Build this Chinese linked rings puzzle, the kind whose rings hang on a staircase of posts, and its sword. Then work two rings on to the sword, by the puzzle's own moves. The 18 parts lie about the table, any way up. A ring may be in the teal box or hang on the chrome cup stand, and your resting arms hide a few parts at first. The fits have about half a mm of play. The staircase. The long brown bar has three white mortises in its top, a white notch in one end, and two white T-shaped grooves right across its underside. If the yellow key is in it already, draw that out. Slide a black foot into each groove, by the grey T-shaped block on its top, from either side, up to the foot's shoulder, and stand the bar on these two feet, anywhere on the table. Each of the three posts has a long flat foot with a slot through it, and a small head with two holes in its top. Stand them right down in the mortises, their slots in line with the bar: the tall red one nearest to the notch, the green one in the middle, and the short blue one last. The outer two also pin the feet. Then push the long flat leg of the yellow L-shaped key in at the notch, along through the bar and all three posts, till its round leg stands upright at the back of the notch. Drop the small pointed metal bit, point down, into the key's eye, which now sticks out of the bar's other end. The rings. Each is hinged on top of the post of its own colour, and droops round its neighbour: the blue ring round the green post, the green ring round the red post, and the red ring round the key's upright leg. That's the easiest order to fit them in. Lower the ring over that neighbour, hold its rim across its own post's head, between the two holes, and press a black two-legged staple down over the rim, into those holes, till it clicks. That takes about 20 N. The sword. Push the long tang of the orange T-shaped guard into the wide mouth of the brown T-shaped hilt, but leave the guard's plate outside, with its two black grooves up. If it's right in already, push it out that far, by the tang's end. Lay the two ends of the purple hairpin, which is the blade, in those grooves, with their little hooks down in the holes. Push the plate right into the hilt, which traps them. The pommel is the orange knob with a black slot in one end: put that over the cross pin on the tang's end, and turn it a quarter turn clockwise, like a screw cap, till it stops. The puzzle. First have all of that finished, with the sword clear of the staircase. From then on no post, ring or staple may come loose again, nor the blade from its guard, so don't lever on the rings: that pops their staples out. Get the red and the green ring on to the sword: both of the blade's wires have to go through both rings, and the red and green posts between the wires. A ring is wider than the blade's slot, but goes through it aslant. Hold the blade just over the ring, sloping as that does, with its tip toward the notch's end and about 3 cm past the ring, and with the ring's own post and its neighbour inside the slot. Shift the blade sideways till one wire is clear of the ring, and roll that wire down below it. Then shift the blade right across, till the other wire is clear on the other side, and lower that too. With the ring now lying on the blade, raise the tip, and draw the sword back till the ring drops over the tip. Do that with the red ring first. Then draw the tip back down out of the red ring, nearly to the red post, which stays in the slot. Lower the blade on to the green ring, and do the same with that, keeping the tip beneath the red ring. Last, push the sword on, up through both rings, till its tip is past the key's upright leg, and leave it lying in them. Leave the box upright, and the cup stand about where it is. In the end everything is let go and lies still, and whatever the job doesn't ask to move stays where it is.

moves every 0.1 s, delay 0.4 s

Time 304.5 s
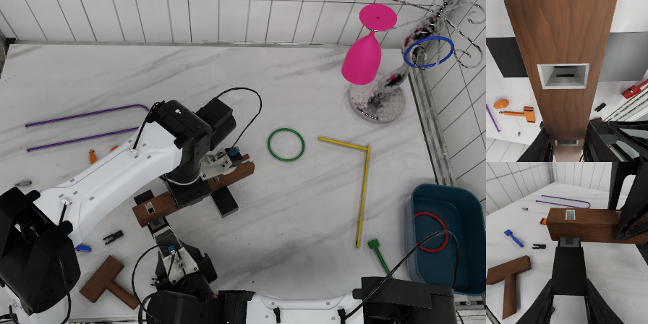C565 R479691288456551574586501551038 L483687315492600496547500412032

R498501511502503496490 L503499497
R498501511502503497490 L504499497
R498500512501503499490 L504499496
R497500511501503499490 L505499496
R498500510501503499490 L505499496
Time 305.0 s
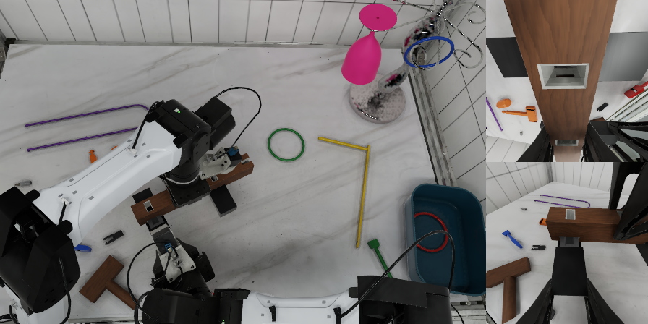C565 R478691289458552574587500549038 L482687316492600497546501411032

R497500510 L505499496
R498500509 L505499495
R497500509 L505499495
R498499509 L505499495
R498500509 L505499495
